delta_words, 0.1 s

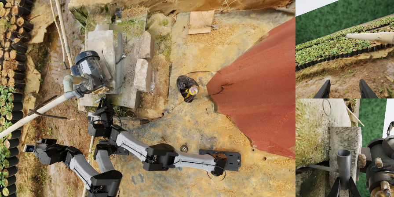R -495 750 0, -36 28 89, -9 -96 27, 15. L -822 620 -255, -100 0 2, 2 30 95, 49. Camera 883, -30 95 1, 95 30 0

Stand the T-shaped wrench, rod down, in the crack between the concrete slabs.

R right 3 down 10 away 8 tipnear 2 tipright 1 close 15 L right 0 open 1
